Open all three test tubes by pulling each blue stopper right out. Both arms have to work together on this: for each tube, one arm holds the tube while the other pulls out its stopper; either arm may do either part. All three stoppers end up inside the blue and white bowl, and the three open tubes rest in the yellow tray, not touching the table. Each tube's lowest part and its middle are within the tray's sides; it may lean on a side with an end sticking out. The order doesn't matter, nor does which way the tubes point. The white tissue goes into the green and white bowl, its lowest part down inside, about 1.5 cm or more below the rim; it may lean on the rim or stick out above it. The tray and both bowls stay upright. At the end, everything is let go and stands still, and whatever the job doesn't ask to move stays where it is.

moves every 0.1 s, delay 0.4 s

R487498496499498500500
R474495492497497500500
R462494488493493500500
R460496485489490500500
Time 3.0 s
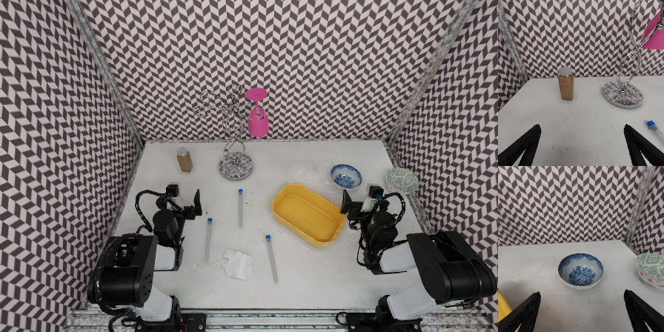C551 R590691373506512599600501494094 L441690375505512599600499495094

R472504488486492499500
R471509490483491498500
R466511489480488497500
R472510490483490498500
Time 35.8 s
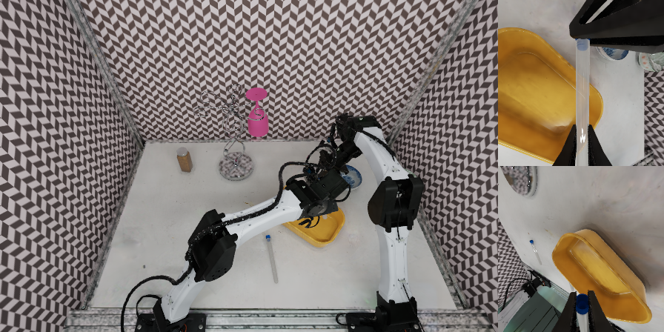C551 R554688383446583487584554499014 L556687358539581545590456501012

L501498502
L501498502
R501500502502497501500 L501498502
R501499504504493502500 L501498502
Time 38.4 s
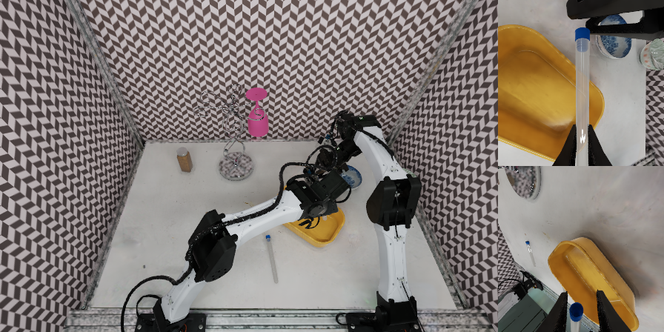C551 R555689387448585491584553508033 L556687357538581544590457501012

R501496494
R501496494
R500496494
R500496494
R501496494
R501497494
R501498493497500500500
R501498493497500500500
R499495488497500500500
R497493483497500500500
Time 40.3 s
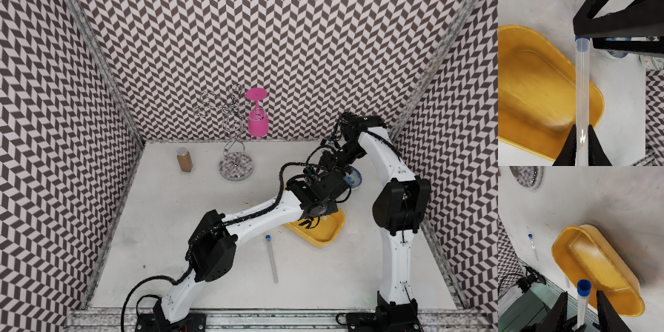C551 R555685381447584489584554506033 L556687357538581544590457501012

R498502506503500500500
R498502507504500500492
R499502507504500500492
R499501508504500500470
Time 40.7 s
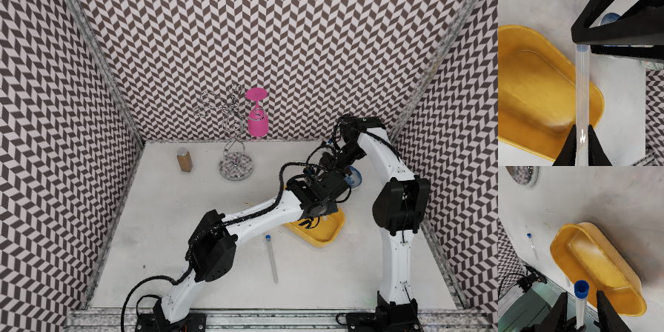C551 R555686380447584487584554504033 L556687357538581544590457501012

R500499510505500500474
R501499510506500500487
R500499510506500500487
R500499510506499500487
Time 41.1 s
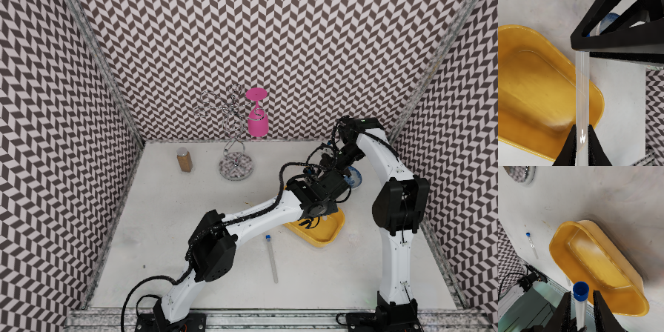C551 R555687379447584485584554503020 L556687357538581544590457501012

R501500510504499500490 L500501495
R501500512504499500490 L500502490
R501501514503499499490 L500503483
R501506514 L500507475
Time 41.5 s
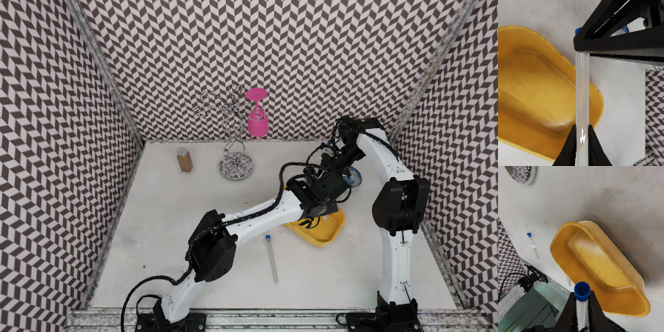C551 R554687379447584486584554503014 L556687357538581544590457501012

R502512514 L501512467496502502490
R504517515 L503516462494503503490
R507519517 L505518459494505503490
R509519515497503499490 L507516456492506503490
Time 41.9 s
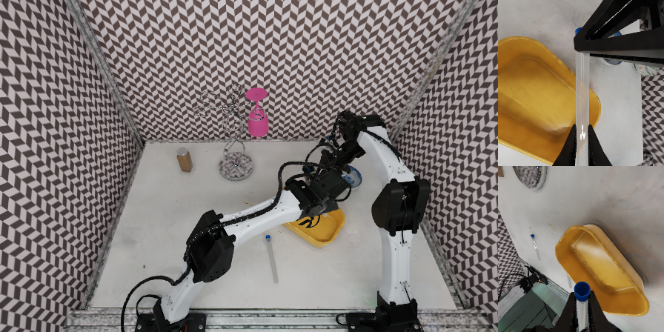C551 R553683381447584489584554507014 L555684359538578549589455501012

R511518515497504499490 L508514452491507503490
R512517515497505499490 L509513449490508503490
R513518516496505499490 L509514445490508503490
R513519517496505498490 L509514442489509503490
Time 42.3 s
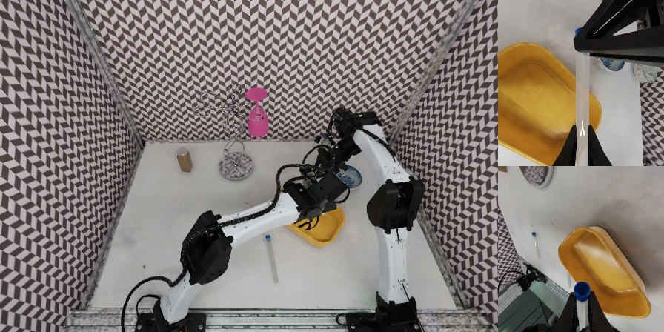C551 R551682382447584488583554511014 L554684360537576554589454503012

R514519518496505498490 L510515439489509503490
R516519518496506497490 L512515440488510502490
R518520517495506497490 L513515439487510502490
R519520517495506497490 L514515439486511502490
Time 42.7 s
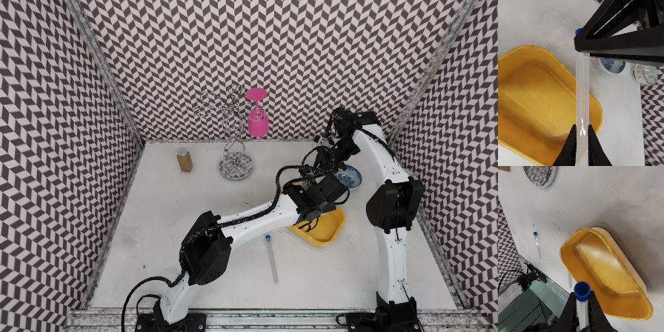C551 R550681382446583489582555513014 L553684360536575556589455504012

R519520517495507497490 L514515439486511502490
R519520517495507497490 L514515439486511502490
R519520517495507497490 L515515439486512502490
R520520517495507497490 L514515439486512502490
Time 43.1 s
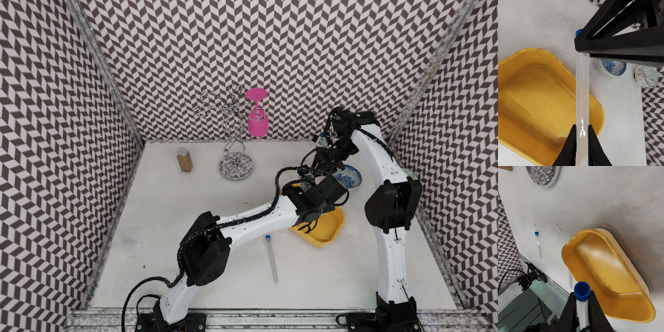C551 R549681382446583489582556514014 L552684360534574558589455505012

R520520517495507497490 L514515439486512502490
R519520517495506497490 L514515439486512502490
R516517512498506498490 L512512452489509502490
R512514508500505499490 L509508466492507501490
R509511504501503500490 L507504478495504500490
R505504504505502501490 L503500493499502500490
R502499508507501502490 L502497501
R500498508507500502490 L500496506502500500490
R501499508505500501535 L501496505
R501502506503500501535 L501498503
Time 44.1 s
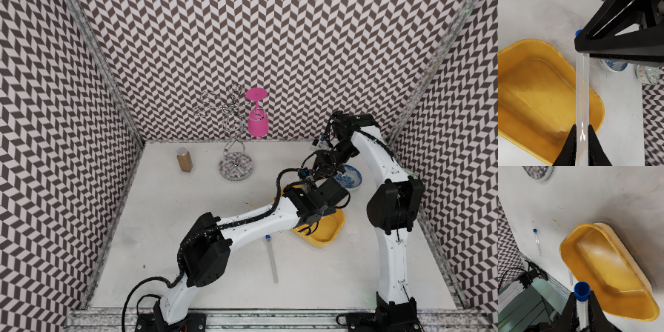C551 R549683379445583486582556511014 L553685358535575556589455506012

R502503504502500501525 L502499501
R502503498 L501502500
R503503496 L501502500
R503501496 L501503500
